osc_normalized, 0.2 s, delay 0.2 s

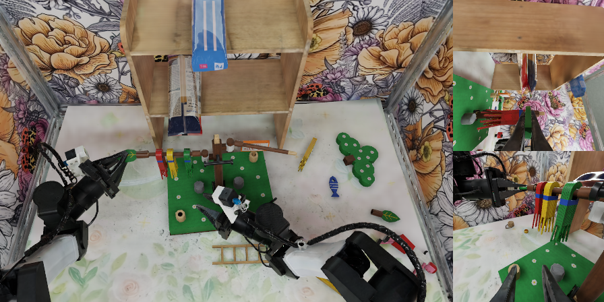R 327 55 151, 50 86 -6, 87 -50 1, 30. L 416 248 223, 78 -63 4, -1 5 100, 6. Camera -8 14 926, 53 -2 -85, -2 -100 1

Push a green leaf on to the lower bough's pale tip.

[0.000, 0.000, 0.000, 0.000, 0.000, 0.000, 0.36, 0.000, -0.002, -0.006, -0.001, 0.005, 0.001, 0.96]
